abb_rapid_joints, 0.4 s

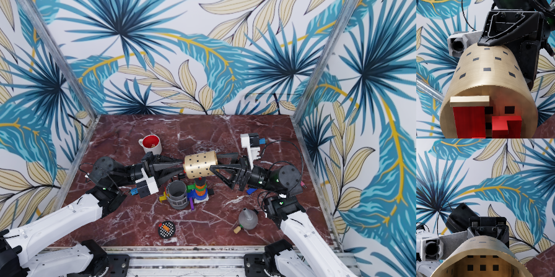R joints 19 48 34 37 -56 52, 196 -91 386, 22 95 21, 83 -7 -55, 65. L joints -36 65 37 47 48 42, 200 7 366, 8 -97 21, -55 -22 -80, 21. Camera -109 -65 883, 62 -1 -78, 0 -100 1
T_ROB_R: MoveAbsJ [19.2,47.9,33.6,36.7,-56.1,52.3], vmax, fine, tool0;
T_ROB_R: g_MoveTo 65.2;
T_ROB_L: MoveAbsJ [-35.6,65.3,37.3,46.7,47.7,42.3], vmax, fine, tool0;
T_ROB_L: g_MoveTo 21.0;

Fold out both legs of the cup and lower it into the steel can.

T_ROB_R: g_MoveTo 51.4;
T_ROB_L: MoveAbsJ [-36.5,65.9,38.2,46.2,46.8,42.6], vmax, fine, tool0;
T_ROB_L: g_MoveTo 20.4;
